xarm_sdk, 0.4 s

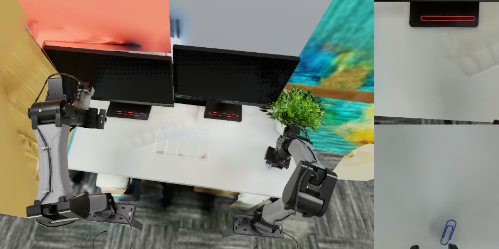R 267 -382 35, 4 4 -100, -34 -94 -5, 25. L 274 359 305, 48 2 -88, 0 -100 -2, 91. Camera -107 -3 966, 51 2 -86, 8 -100 2
right.set_servo_cartesian([267.0, -381.8, 35.3, -177.2, -1.6, -20.2])
right.set_gripper_position(235)
left.set_servo_cartesian([274.1, 359.0, 305.4, -178.6, -28.9, -0.6])
left.set_gripper_position(843)

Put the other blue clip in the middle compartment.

right.set_servo_cartesian([263.0, -391.4, 24.7, -179.3, -2.0, -22.6])
right.set_gripper_position(239)
left.set_servo_cartesian([274.1, 359.0, 305.4, -178.8, -28.9, -0.5])
left.set_gripper_position(846)
